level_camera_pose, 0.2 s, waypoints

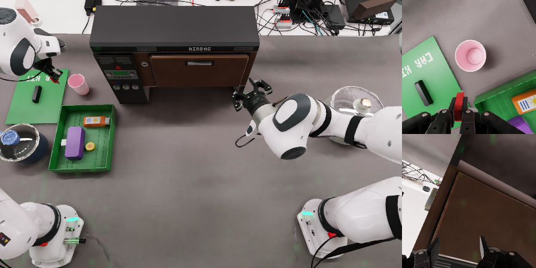R 179 741 512, -26 37 89, -86 32 -39, 61. L -584 840 605, -14 98 13, 89 19 -42, 12. Camera 1049, 3 92 39, 100 -3 0
R545685378474537589414532461061 L354710401486598513589519458012

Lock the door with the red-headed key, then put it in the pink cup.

R545685378474538589414532461060 L355715412492599508593510464000
